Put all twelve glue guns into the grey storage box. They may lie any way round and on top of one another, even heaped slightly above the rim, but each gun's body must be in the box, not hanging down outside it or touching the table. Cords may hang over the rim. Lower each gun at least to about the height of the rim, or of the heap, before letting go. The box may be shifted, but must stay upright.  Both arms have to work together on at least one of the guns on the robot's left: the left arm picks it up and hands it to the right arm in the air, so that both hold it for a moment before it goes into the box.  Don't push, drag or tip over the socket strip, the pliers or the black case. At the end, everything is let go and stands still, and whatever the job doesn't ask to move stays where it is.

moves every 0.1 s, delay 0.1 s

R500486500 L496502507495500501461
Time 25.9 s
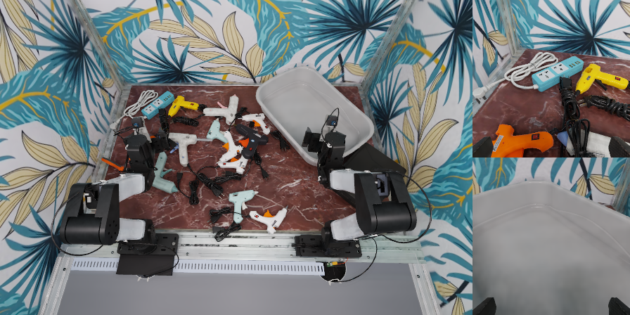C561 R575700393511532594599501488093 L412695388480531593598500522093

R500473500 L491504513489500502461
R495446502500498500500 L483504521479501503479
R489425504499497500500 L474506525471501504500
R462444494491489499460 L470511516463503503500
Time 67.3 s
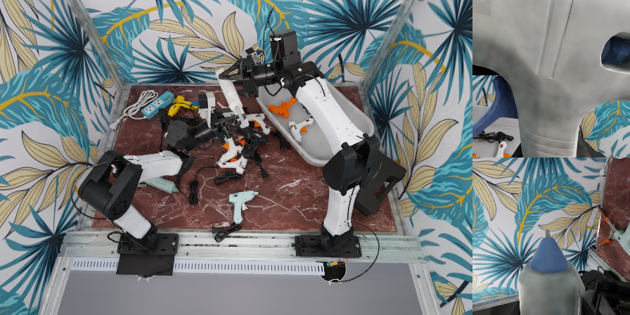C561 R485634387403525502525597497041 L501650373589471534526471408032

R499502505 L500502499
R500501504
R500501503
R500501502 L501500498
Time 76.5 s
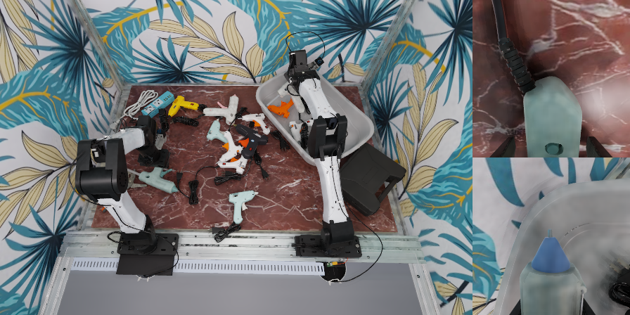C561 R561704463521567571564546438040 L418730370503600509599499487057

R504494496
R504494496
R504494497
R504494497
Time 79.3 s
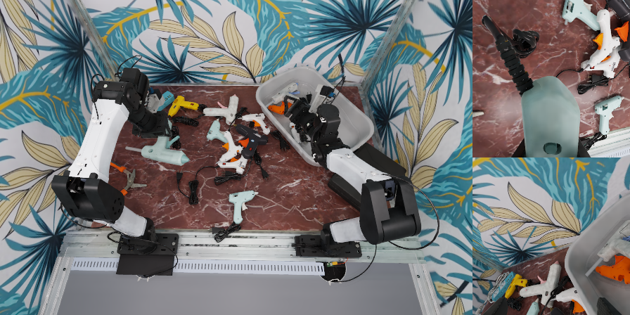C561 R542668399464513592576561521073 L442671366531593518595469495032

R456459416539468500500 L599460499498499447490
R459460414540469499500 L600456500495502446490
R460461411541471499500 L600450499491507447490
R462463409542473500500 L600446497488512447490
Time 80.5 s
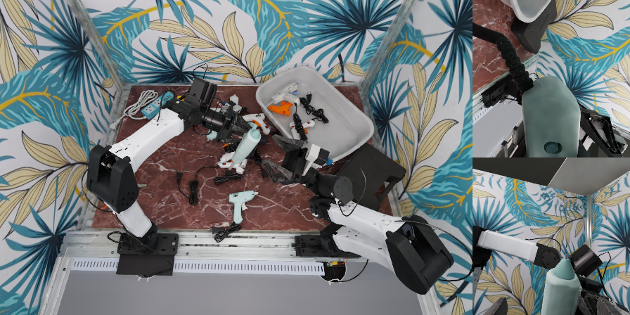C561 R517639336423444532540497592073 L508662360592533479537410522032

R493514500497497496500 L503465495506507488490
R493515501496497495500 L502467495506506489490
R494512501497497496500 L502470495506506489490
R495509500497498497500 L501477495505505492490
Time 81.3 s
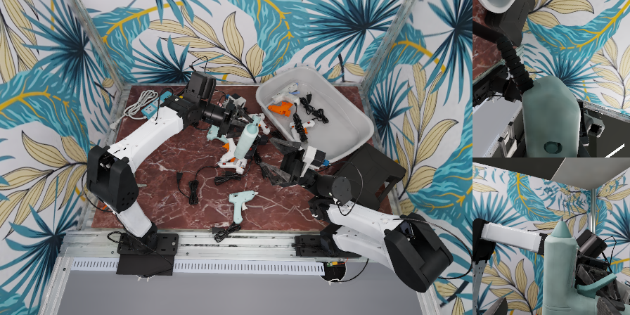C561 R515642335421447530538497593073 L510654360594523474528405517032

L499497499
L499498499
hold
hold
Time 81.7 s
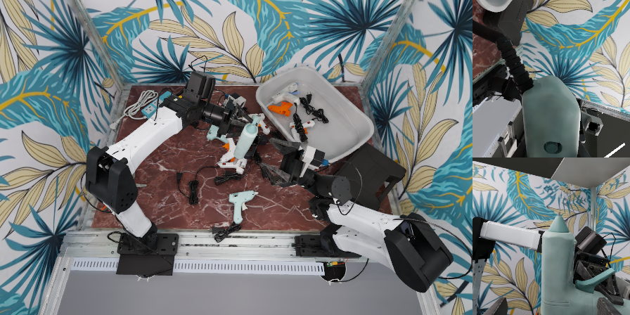C561 R515643335420448531537497593073 L509653359594523474527405516032

L500502501
L500503501
L500503501
L500503501
L500502501
L500502501
R492494506 L500502501
R484488511499500501500 L500502501
R476481516 L500502501
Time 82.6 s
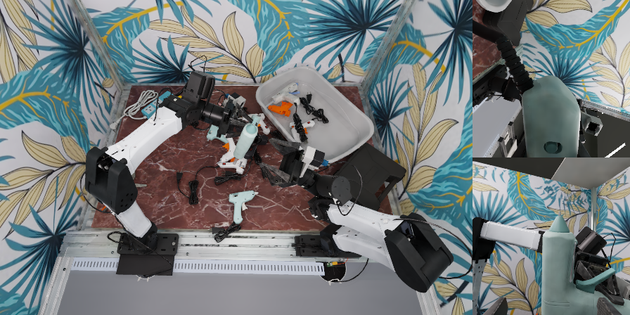C561 R514642335420447530537497593073 L509653359594523475527405516032

R473477520
R475480518
R478480514
R480484512
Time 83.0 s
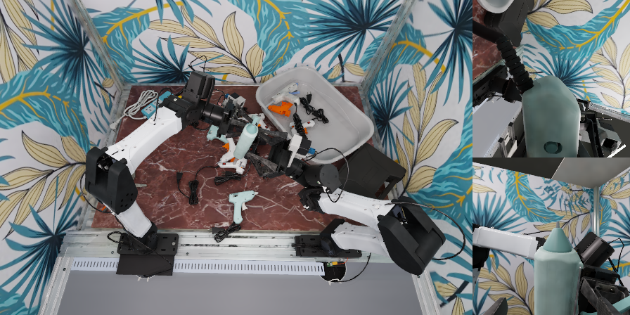C561 R505637340420447529536498593073 L509653359594523475528405516032

R481485512
R488490509
R494493507
R498496505500501500460
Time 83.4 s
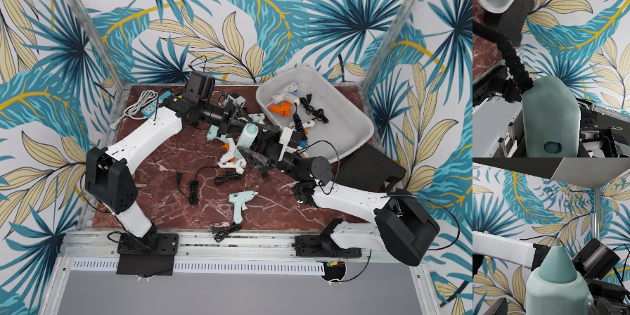C561 R500633342420447530536498593073 L509653359594523475528405516032

R498496504500501500460
R498496503500500500460
R498496502501500500461
R498496502501500500462
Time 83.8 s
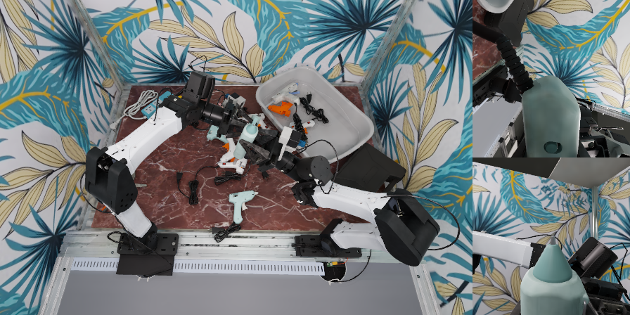C561 R500634343421448531537499593040 L509653359594523475528405516032

R499496501501500501461
R500496500
R500496500
R501496500
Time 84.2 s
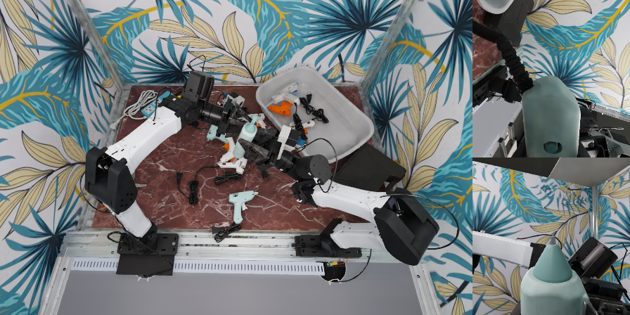C561 R500633343420448531537499593040 L509653360594523475527405516032

R501497499
R501497499
R501497499
R501497499
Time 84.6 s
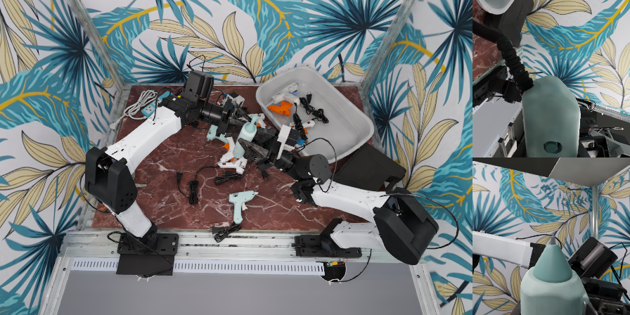C561 R500633343420448531537499593040 L509653360594523475527405516032

R501497499
R501497499
R501497499
R501497499
R501497499
R501497499
R502497498 L501501500500500500526
R504497498 L501501500500500500526
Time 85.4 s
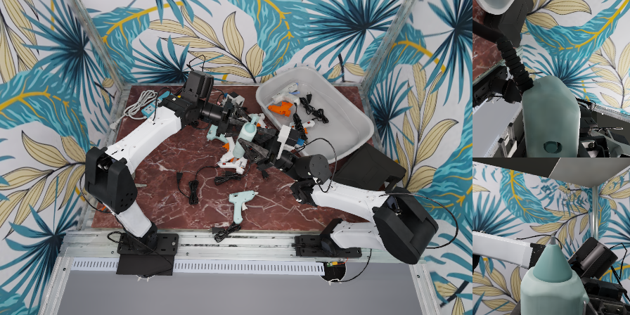C561 R500633343420448531537499593040 L509653360594523476527405516032

R503498498 L492499502500501501523
R503498498 L480497507
R510504500499501499490 L464495510502500501500
R516509502497501498490 L452496514502499501500
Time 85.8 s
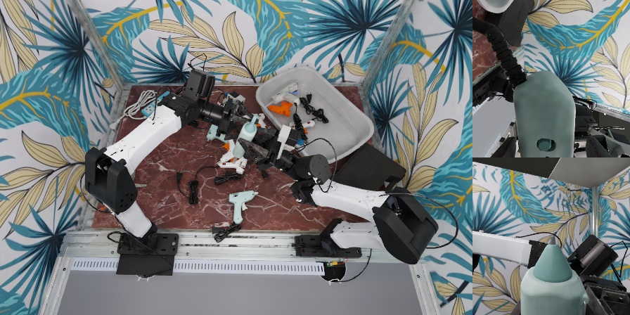C561 R500633343421448531537499593040 L508651360594525476528405514056

R508510525490505494490 L442508515508495507536
R496510546483508490490 L440519513515492512536
R484511568476511484490 L439532509521489520519
R481512582470515482490 L436534507526488525500
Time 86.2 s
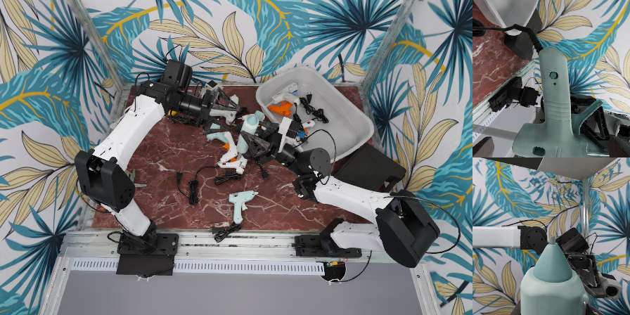C561 R500633352420455540543503590040 L492650366594533488534406504091

R489521586466519478490 L431535504529488530500
R496533585462520476490 L428537506529488534500
R509542576460521474490 L423541505526488538500
R519546568460522473490 L419542503524489541500
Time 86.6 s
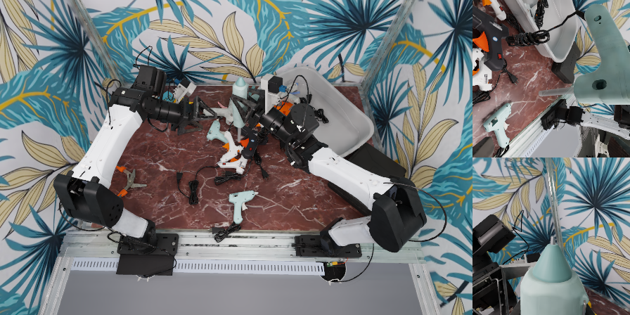C561 R496631378424482562560518578040 L473656368581556515558420482091

R531548553460522472490 L414540498520490544500
R540547541460521472490 L411538493517491546500
R550547525460521472490 L411535486513492547500
R558547512461521472490 L411533480509493547500
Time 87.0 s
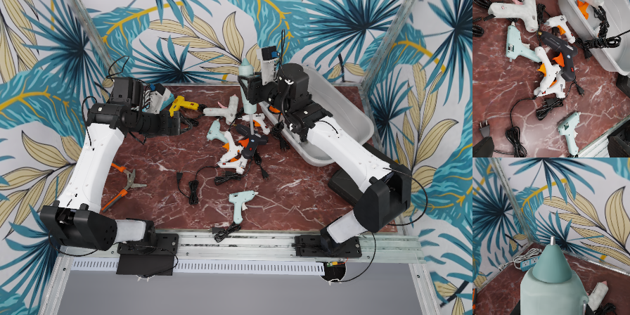C561 R503638398440522577580524555040 L449663368551575542586455475091

R566546495460520471490 L426528480504495540500
R572544483460520471490 L440523482500496533500
R577540469460519471490 L462520488496498521500
R579538458461518471490 L477518492494499513500
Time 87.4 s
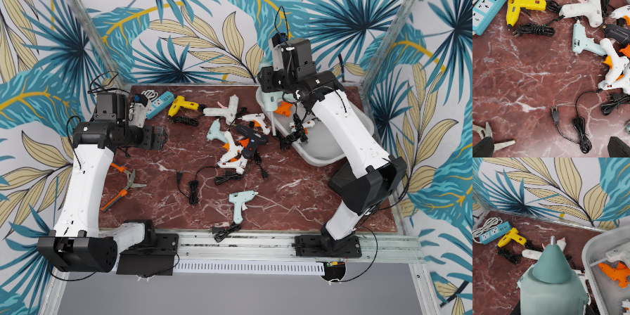C561 R519643402465558574594517531040 L429666363519582554597492478091

R568534455465514475490 L486516494494500507500
R557531455470511479490 L490515494494500504500
R538527464477507485490 L492515494494500502500
R525522474483505490490 L493514494494500502500
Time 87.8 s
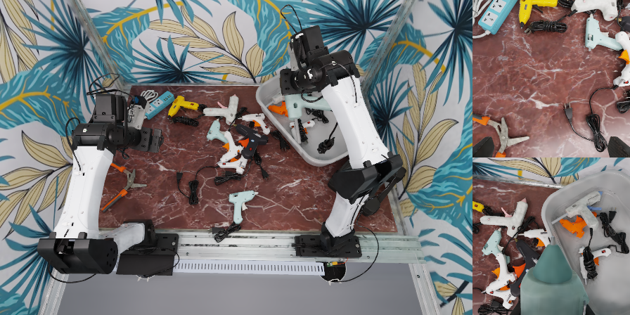C561 R537647394488580559599504515040 L427667363513583554598498478091

R515516483489503494490 L495512495494500501500
R511513488492502496490 L498508497496500500500
R510511490494502497490 L499505499
R509510491494502497490 L500503500
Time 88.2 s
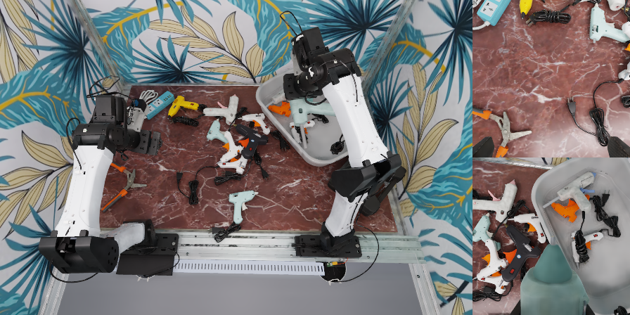C561 R539649391492584553599500514040 L425670362512585550598499479091

R508509492495502497490
R506507494496502498490
R504505496498502499490
R503502498
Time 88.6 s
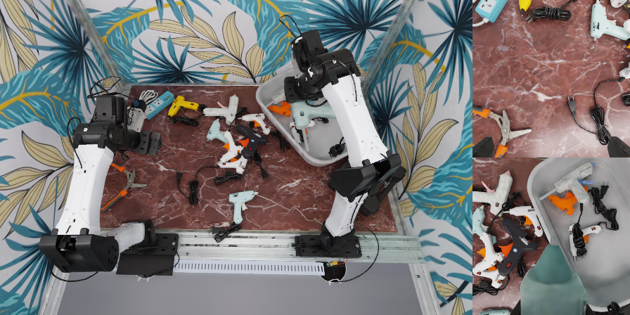C561 R541652389495587550599498513040 L425671362512586549598499479091

hold
R500495500
R500494500
R500494500
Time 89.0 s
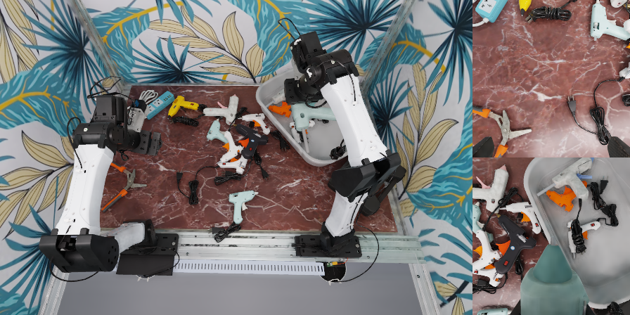C561 R541653389496588548599498512040 L425671362512586549598499479091

R500494500
R500495500
R500496500
R499497501
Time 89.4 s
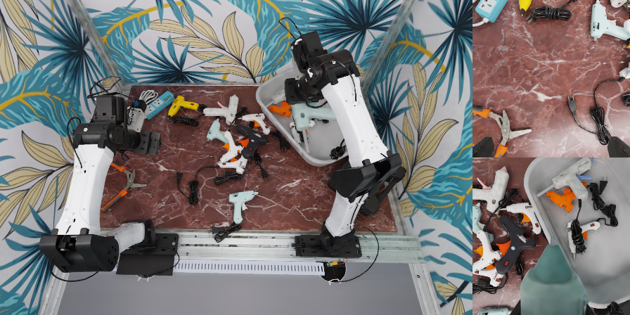C561 R541653388496587549599498512040 L425671362512586549598499479091

R499499502
R499500502
R499500502
R499501502
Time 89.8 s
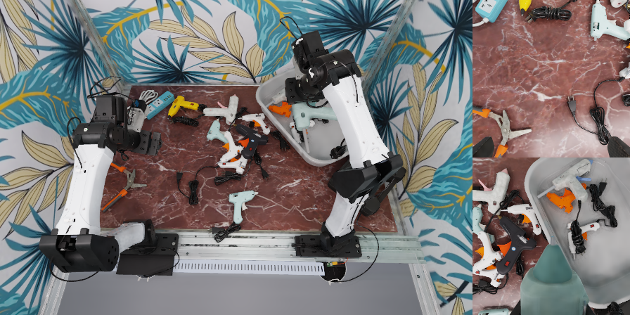C561 R541652388496587549599498512040 L425671362512586549598499479091

hold
hold
hold
hold
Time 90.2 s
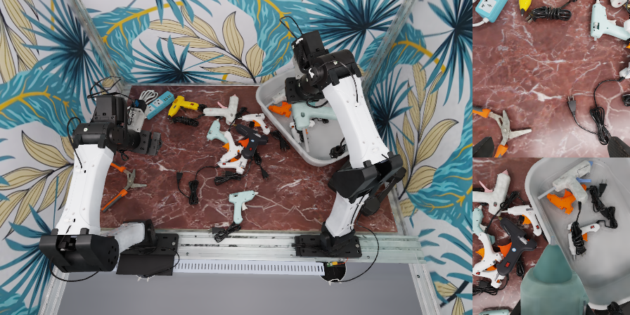C561 R541652389495587550599499512040 L425671362512586549598499479091

hold
R500502513501500500490
R501503526504501502490
R504506551508502503490
R505510570511503504490
R509512584514502505490
R512510590517501506490
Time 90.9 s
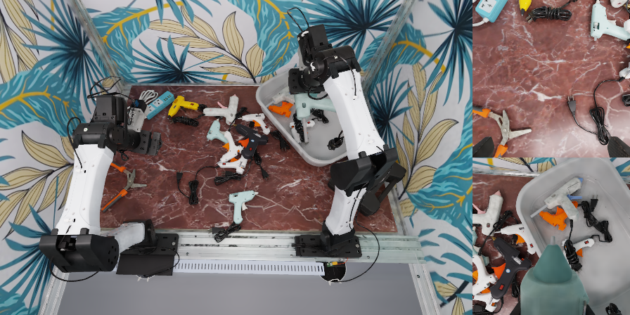C561 R546653402497583556600500505040 L425671362512586549598499479091

R518508589520501505490
R522503589522501505490
R522516580517500503490
R521529573512499502490
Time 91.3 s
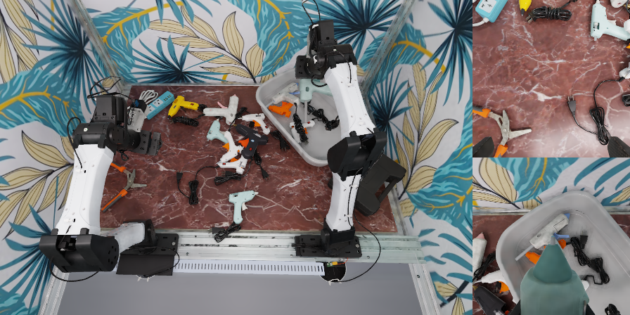C561 R556660428499574567600503499040 L425671362512586549598499479091

R508553550500497500490
R496569530491496500490
R481570517489496500490
R467569513489495502490
